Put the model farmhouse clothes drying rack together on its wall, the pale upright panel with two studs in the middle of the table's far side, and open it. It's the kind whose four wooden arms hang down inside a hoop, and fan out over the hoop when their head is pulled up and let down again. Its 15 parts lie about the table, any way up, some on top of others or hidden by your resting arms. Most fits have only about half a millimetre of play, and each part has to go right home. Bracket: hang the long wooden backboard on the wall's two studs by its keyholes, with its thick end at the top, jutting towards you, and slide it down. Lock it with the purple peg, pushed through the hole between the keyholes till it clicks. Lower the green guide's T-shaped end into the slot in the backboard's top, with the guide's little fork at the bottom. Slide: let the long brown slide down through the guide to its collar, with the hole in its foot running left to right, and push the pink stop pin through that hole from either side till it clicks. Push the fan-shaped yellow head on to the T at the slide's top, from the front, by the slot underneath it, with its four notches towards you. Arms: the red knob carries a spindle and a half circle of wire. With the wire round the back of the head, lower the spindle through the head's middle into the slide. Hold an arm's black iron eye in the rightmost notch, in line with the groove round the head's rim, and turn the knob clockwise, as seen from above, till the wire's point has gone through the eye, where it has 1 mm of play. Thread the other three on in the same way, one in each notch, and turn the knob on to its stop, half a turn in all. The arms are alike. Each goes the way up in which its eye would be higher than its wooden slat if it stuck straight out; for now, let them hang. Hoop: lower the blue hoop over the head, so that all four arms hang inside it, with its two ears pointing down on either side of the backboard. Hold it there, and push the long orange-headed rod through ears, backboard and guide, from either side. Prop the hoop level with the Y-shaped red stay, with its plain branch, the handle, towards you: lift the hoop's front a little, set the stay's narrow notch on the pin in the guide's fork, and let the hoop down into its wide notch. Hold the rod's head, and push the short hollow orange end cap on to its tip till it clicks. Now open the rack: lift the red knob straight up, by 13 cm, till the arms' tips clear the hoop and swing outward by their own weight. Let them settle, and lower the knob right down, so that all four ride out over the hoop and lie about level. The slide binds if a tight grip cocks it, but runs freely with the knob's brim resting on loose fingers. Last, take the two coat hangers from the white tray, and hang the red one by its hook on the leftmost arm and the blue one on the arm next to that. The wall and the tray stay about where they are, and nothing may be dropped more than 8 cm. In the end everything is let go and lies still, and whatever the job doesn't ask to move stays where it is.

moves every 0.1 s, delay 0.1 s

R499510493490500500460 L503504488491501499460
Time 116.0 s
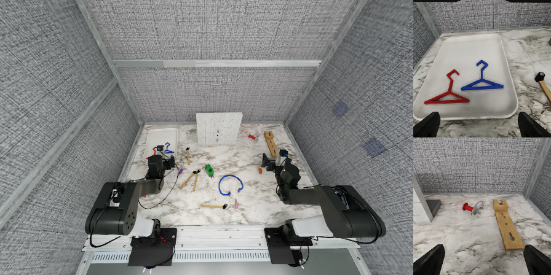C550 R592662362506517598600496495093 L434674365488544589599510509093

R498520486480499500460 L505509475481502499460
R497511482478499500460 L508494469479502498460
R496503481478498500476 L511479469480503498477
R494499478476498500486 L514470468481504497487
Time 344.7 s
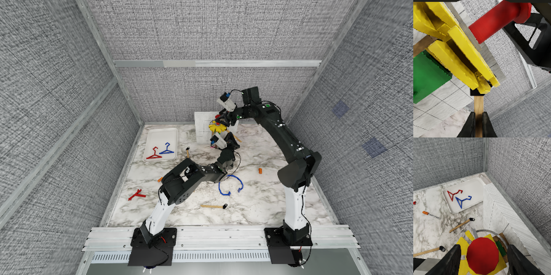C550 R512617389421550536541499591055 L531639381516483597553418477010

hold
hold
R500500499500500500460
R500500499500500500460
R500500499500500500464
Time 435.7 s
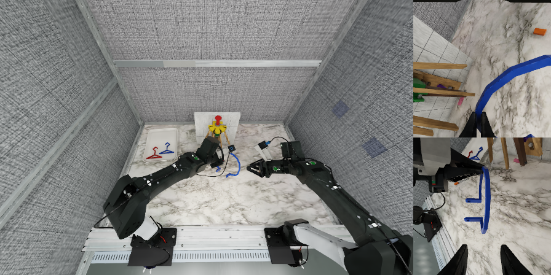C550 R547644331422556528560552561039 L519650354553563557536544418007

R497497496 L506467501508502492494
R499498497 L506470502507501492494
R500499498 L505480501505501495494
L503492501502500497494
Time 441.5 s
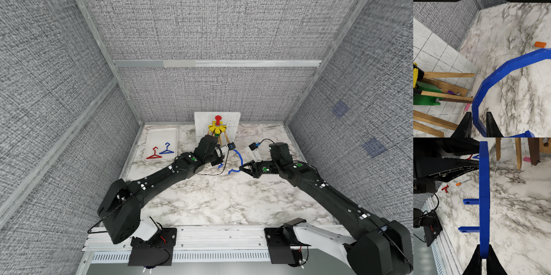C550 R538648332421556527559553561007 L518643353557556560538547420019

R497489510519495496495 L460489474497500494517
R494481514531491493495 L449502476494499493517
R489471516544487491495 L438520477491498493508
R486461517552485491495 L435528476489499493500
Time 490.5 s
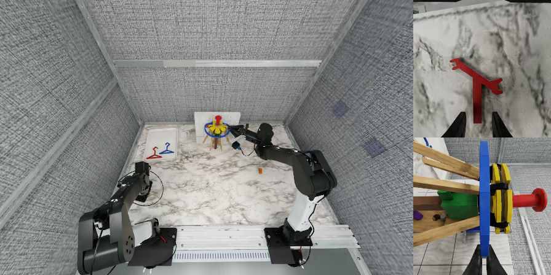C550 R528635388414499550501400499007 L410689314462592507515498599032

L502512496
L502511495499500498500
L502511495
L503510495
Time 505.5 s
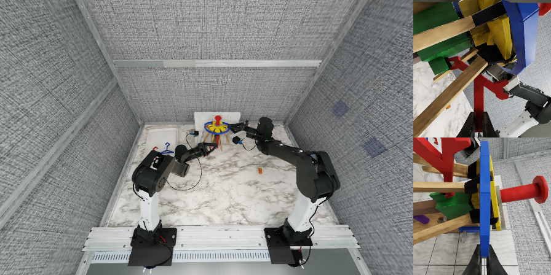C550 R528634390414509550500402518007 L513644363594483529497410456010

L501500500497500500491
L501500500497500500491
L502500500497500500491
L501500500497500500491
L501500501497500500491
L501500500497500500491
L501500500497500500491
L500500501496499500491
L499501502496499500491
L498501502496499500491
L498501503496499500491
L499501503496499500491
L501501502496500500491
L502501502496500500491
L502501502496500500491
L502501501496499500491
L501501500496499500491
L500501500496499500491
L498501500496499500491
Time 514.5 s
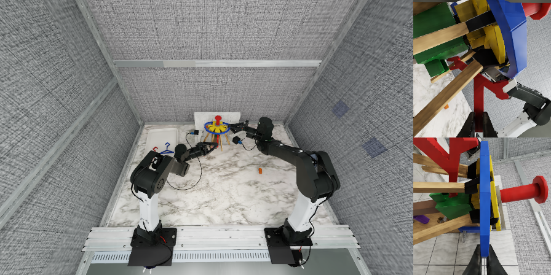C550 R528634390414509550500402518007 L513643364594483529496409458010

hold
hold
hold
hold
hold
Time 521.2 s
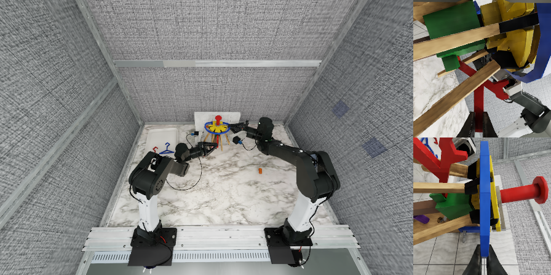C550 R528634390414509550501402518007 L513645364594487532497405470010

L501497500494501500491
L501497500494501500491
L501497500494501500491
L501498500495500500491
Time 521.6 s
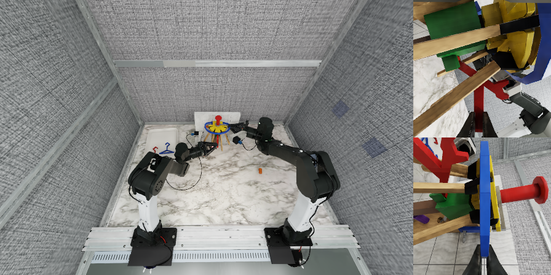C550 R528634390414509550501402518007 L513644364594488532497404472010

L501499500497501500491
hold
hold
hold
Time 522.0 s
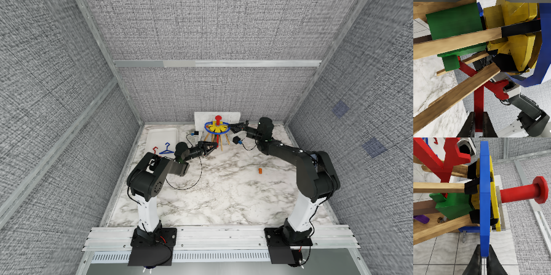C550 R528634390414509550501402518007 L513644365594489533497403475010

R499501499502500500494
R499501498504500500494
R499501497506500500494
R499501496507500500494
R499502496508500500494
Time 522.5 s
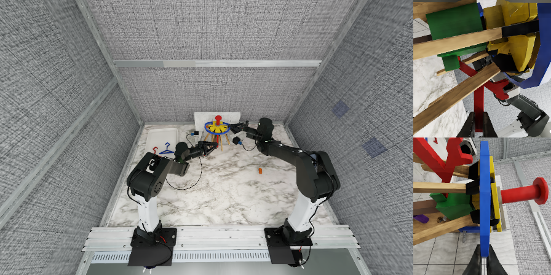C550 R528634390414508550500401516007 L513644365594489533497403475010

R500502496508500500494
R500502497508500500494
R500502497509499500494
R499503496509499500494
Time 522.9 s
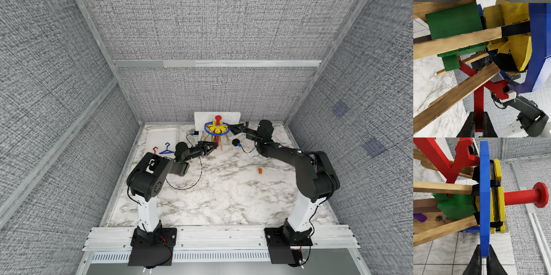C550 R528634389414505551500400509007 L513644364594489533497403475010

R499503496509499500494
R499503496509499500494
R499503496509499500494
R500502497508499500494
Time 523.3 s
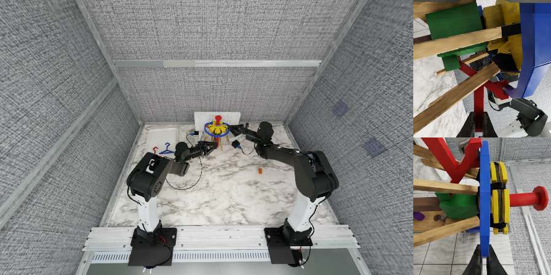C550 R528635388414502551500400503007 L513644364594489533497403475010

R500502497506499500494
R500501498505499500494
R499501497504499500494
R499502497504499500494
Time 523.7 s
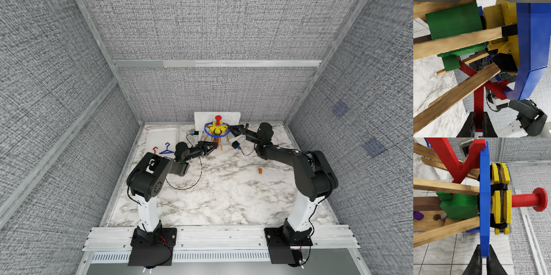C550 R528635388414501551500400502007 L513644364594489533497403475010

R499501497504499500494
R500501498504499500495
R499501498503498500495
R499501498503498499495
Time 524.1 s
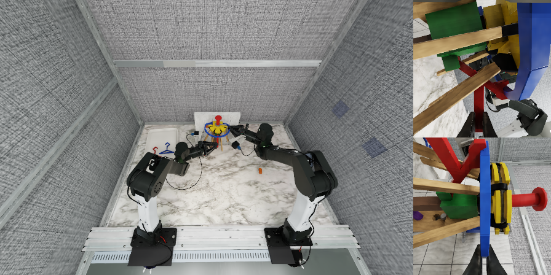C550 R528635388414499552501400501006 L513644364594489532497403475010

R499501497503498499495
R499501497503498499495
R498501497503498499495
R498501497503498499495
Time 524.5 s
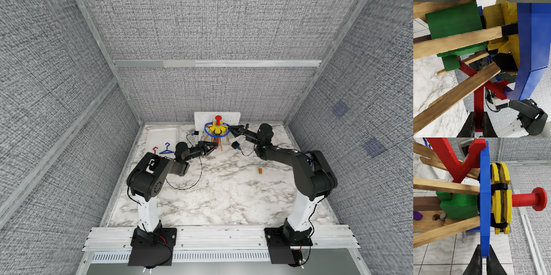C550 R528635388414499552501400500006 L513644364594489532498403474010

R498501498502498499495
R499501498
R499501498
R499501498
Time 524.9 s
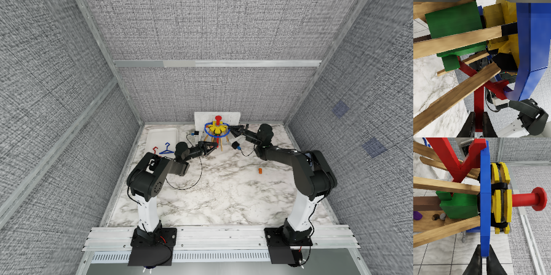C550 R528635388414498552501400500006 L513644364594489532498404474010

R499501498502498499514 L500499500499500499524
R498501498502499499512 L500499500499500499524
R498501498500499500509 L499498501501500500518
R502501505495503502500 L495493504507497499500
R503502507493504502500 L494491506509496499500
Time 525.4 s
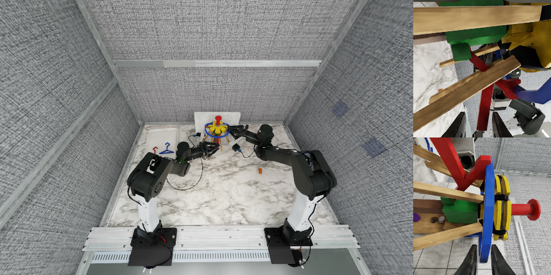C550 R527635386412497547499400491017 L515646363595492529497401483032

R503502507492504502500 L494491506509496499500
R503502507493504502500 L495492504508497499500
R503501506494503501500 L496493504506497499500
R502499505497503501500 L496495504504497500500
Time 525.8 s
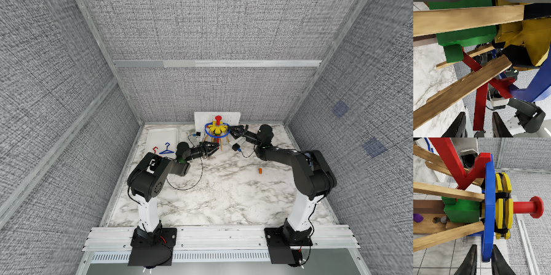C550 R527636386412498548500400496017 L515645363595490529497402478032

R501498503 L497498503
R500496502 L498499502
R500495501
R500495500
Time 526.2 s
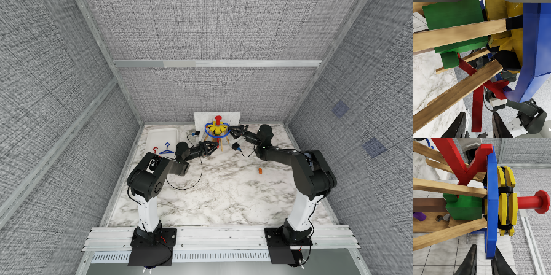C550 R528637387414499550500400499017 L514644364594489531497403475032

R500496500
R499497499
R499497499
R500497499
R500497499
R500498499
R500497499
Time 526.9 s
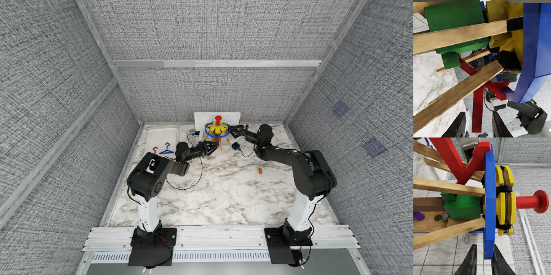C550 R528636388414499551500400499017 L514644364594490531498403475032

R500498499
R500498499
R500498499
R500498499 L500498499
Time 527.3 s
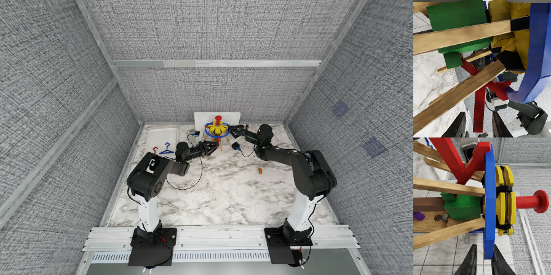C550 R528636388414499551500400498017 L514645364594490531498403476032

R500498499 L500498499
R510498495500500501500 L493498496
R519499491499501501500 L487499492501502499500
R531506488491510504500 L479502490501501500500
R541513487483517507500 L476505488
R541524485472526511523 L481505489500501500500
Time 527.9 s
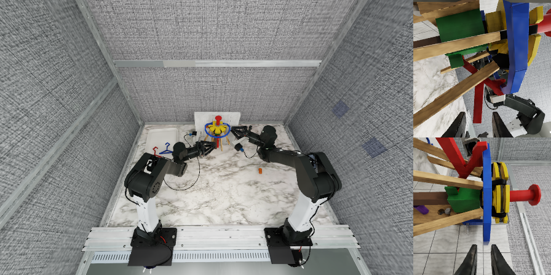C550 R533636385416499554501400501017 L509645364594490533498403476032

R540532486466533514523 L487502490
R539541484460539515512 L495501491
R540548482456542516500 L498500491
R538552479454542516500 L500500492
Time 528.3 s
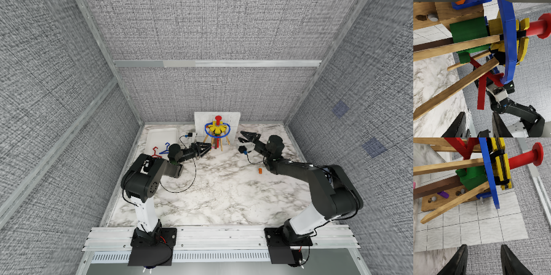C550 R544642379435510575517405527040 L505645363594490534498403476032

R541556476453543516500 L500501493
R542559473453544516500 L500501494
R542562468452544515500 L500501494
R541561465452544515500 L500501495
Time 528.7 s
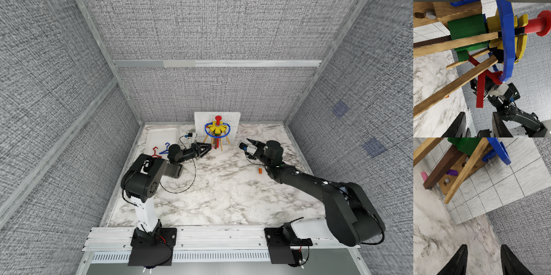C550 R554652372466537586549429550040 L505645362594490533498403476032

R540558463453544514500 L500500497
R538548464455543514500
R535541463457543514500
R534540461457542514500
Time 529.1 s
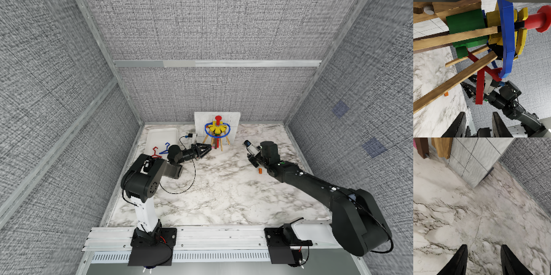C550 R564663364490567573578460548040 L505645361594489532497403476032

R533544459456542513500
R534547457454542513500
R533544456454542513500
R530539460457539513500
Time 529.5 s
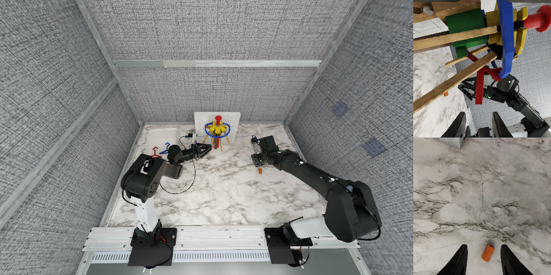C550 R571670359501587549595483527040 L505645361594489532497403476032

R526534463460536513500
R520528470468528510500
R515522475476521507500
R506515479483512504500
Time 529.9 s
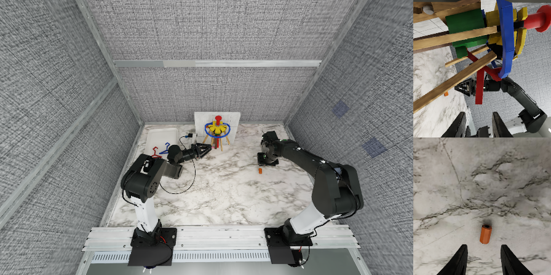C550 R580678354502598519600499497040 L505645361594489532497403476032

R502510483488507502500
R500508486491504501500
R501507487492502501500
R501508488493502501500
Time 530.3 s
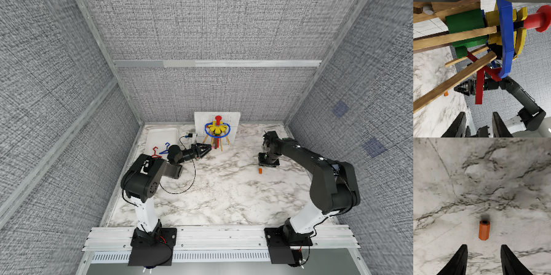C550 R581679352500599513599501490040 L505645361594489532497403475032

R501508489493502500500
R501507491494501500500
R501505493496501500500
R501501496
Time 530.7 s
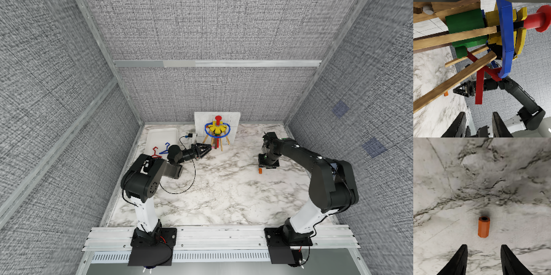C550 R581681350500600508599501489040 L505645361594489532497403475032

hold
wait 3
R500509503500502500500
R499518505500505500500
R499526504498505500500
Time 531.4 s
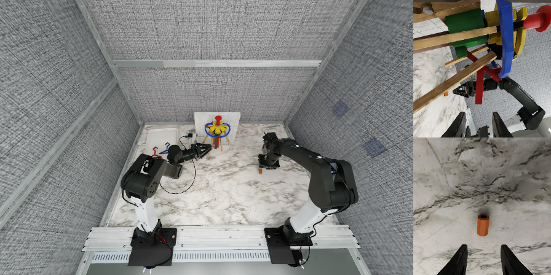C550 R581682350500600507599501487040 L505645361594489532497403475032

R499532501497505499500
R499527498497503499500
R499521498
R499514500
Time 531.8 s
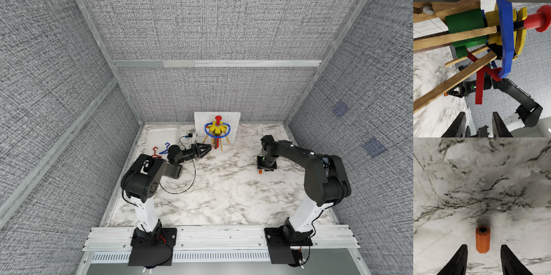C550 R581689350501600503598500483040 L505645361594489532497403476032

R499513499
R499513498
R499513497
R500512497
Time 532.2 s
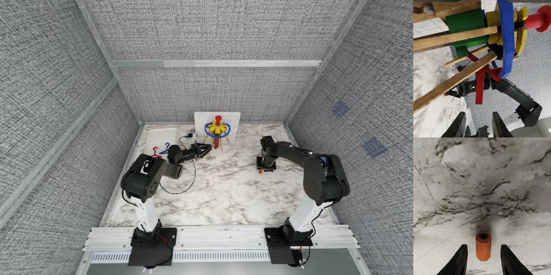C550 R581691351500600505598500482040 L505645361594490532497403476032

R500511496498500500500
R500510496
R499509496
R499508497
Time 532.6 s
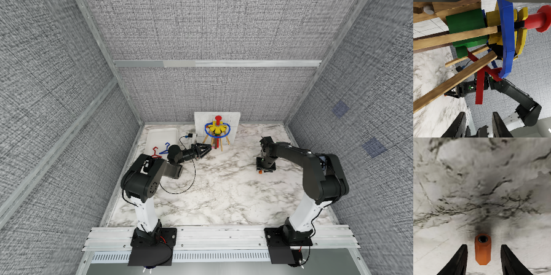C550 R581692350501600504598500482040 L505645361594490532497403476032

R499507497
R499506497
R500504497
R500502499
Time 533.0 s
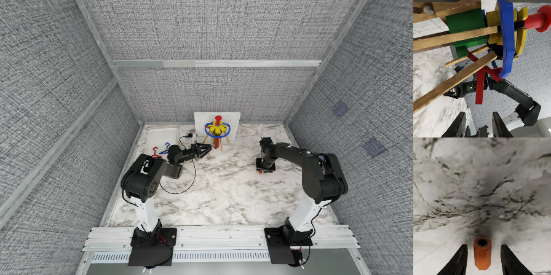C550 R582694350501600503598500482040 L505645361594490532497403476032

hold
hold
R500500500500500500460
R500500500500500500460
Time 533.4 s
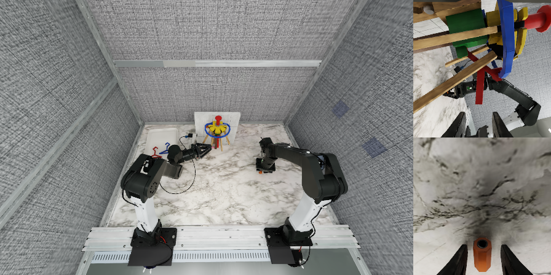C550 R581694350500600503598500482017 L505645361594490532497403476032

R500500499500500499483
R500500499500500499484
R500500500500500499484
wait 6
R498488497499500500490
R496476496498500500490
R482466501500498500490
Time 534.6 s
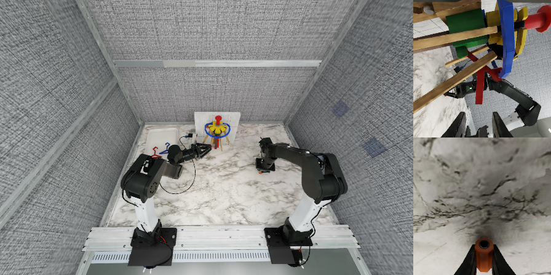C550 R581693349501600501598499482017 L505645361594490532497403476032

R469457511505496501490
R454460513507492502490
R447467510505490503490
R450482510501490502490
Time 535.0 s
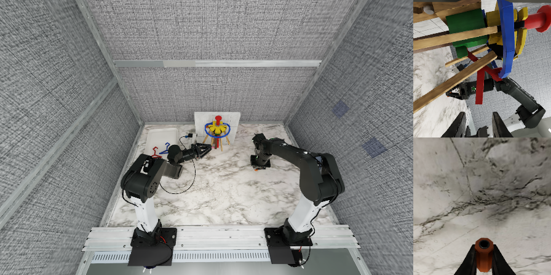C550 R570686351501600504599500489017 L505645361594490532497403476032

R455495513498491502490
R470514513496494502490
R481525509495496501490
R491523503497498501490
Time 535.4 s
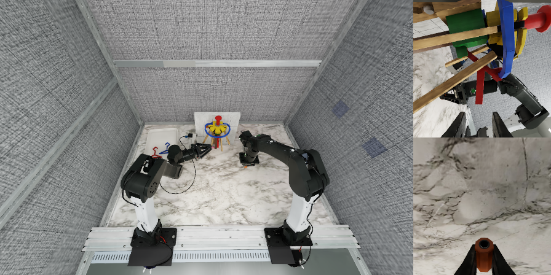C550 R557687355500600503600500500017 L505645361594490532497403476032

R494518504499499502490
R494509504501499503490
R496507501
R497505500
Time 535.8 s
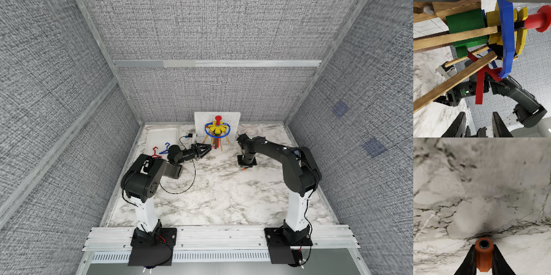C550 R556693355501600500600499500017 L505645361594490532497403476032

R497503500
R497501501
R497501500
R497501499
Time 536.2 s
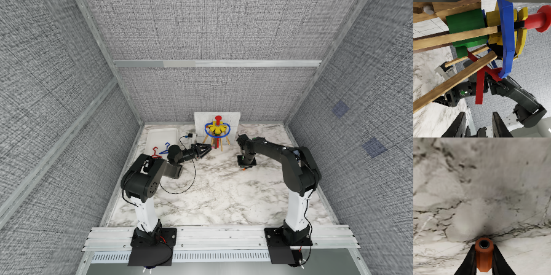C550 R556693355501600501600499500017 L505645361594490532497403476032

R497501499
R498501499
hold
hold
hold
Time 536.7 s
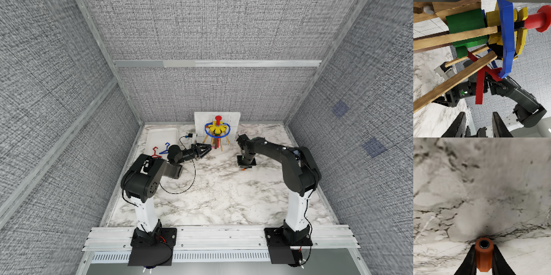C550 R555694355499600500600501500018 L505645361594490532497403476032

R500500500500500500514
R501500500500500500514
R501500500500500500512
hold
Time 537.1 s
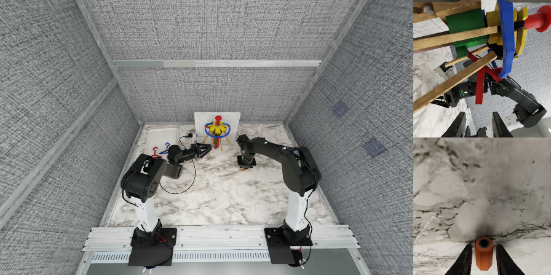C550 R555694355499600500600501500030 L505645361594490532497403476032

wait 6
R501491497499500499500
R503483493497500499500
R502472499500500499500
R499462508505501500500
R495459518516501502510
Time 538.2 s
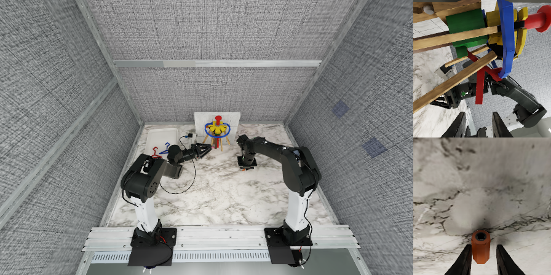C550 R556692353501600497600499501030 L505645361594490532497403476032

R494459522525502503510
R496467515533502502506
R496477509537503501500
R495483507541504501500
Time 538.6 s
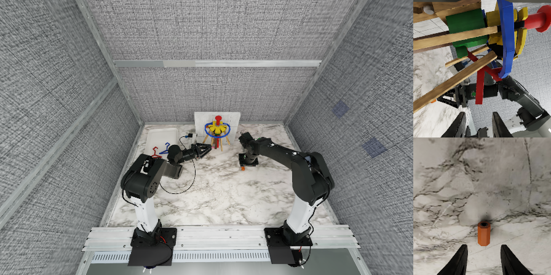C550 R556685354499599515600501501040 L505645361594490532497403476032

R494482512546505502500
R493477516550506504500
R493473517552507505500
R492469517552507507500
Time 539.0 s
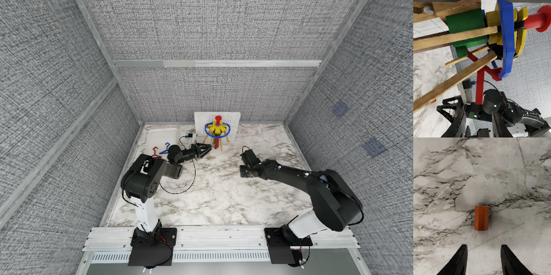C550 R556688347501589546600497503040 L505645361594490532497403476032

R491467516550507508500
R493470512544506508500
R494474508538505507500
R496478507529505506500
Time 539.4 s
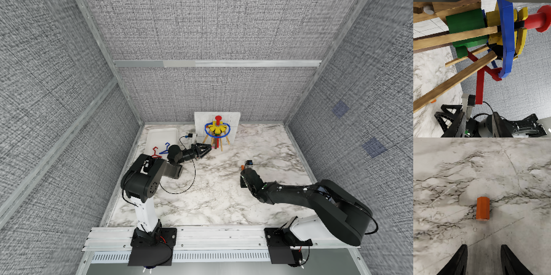C550 R556690343500568574600496504040 L505645361594490532497403476032

R498483505521504504500
R498481509516504505500
R497480511512504505500
R497481511510503505500
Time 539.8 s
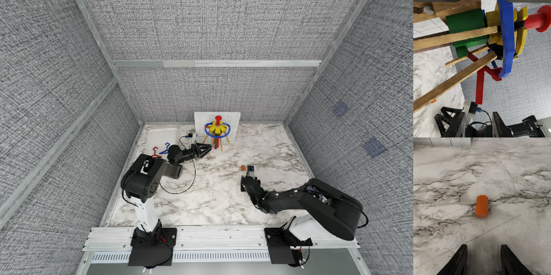C550 R556690341501557582600495502040 L505645361594490532497403476032

R497484509508503504500
R497485508507503503500
R499488506506503503500
R498489505505502502500
